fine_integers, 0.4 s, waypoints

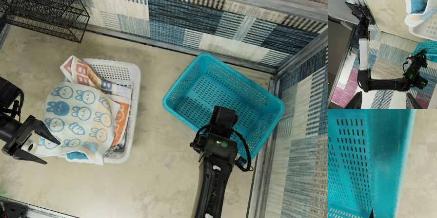R 414 -349 102, 21 -10 -97, -90 38 -23, 11. L 257 81 256, -27 -88 -40, 94 -13 -32, 54. Camera 304 -216 866, 22 5 -97, 24 -97 0
41440,-34903,10164,-16604,25053,-3058,1112,25736,8113,25590,15628,16737,-13420,5417

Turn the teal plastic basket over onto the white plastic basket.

40470,-35147,17164,-19354,22200,-5383,0,25109,6511,27790,13554,17158,-16020,5404
